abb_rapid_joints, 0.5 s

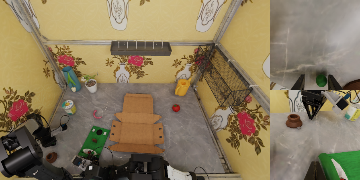R joints 85 134 73 43 25 -2, 123 274 45, 50 82 -30, 87 -47 17, 0. L joints 37 98 57 -47 0 88, 229 483 21, 2 2 -100, -77 -64 -3, 34. Camera -68 -16 845, 66 -2 -75, -2 -100 1
T_ROB_R: MoveAbsJ [84.7,134.4,72.8,42.6,25.3,-1.7], vmax, fine, tool0;
T_ROB_R: g_MoveTo 0.0;
T_ROB_L: MoveAbsJ [37.2,98.3,57.3,-47.1,-0.3,87.9], vmax, fine, tool0;
T_ROB_L: g_MoveTo 34.2;

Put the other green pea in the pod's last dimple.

T_ROB_L: MoveAbsJ [37.8,98.5,56.0,-46.9,-0.6,88.0], vmax, fine, tool0;
T_ROB_L: g_MoveTo 8.9;
